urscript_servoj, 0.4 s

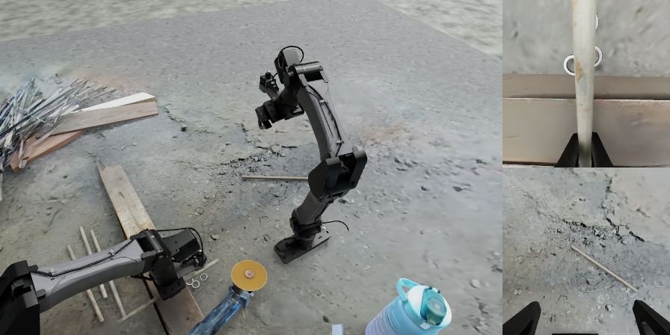R joints -13 77 102 -86 -6 -12, 275 -441 345, 49 1 -87, 2 -100 0, 92. L joints -81 116 90 -65 0 4, 62 31 74, 1 3 -100, -100 -8 -1, 13. Camera -294 -22 902, 58 -34 -74, -51 -86 0
servoj([-0.2222, 1.3381, 1.7821, -1.4973, -0.1050, -0.2113]) # right
rq_move(0) # right
servoj([-1.4132, 2.0213, 1.5683, -1.1385, 0.0021, 0.0699]) # left
rq_move(220) # left

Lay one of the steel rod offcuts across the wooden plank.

rq_move(179) # left
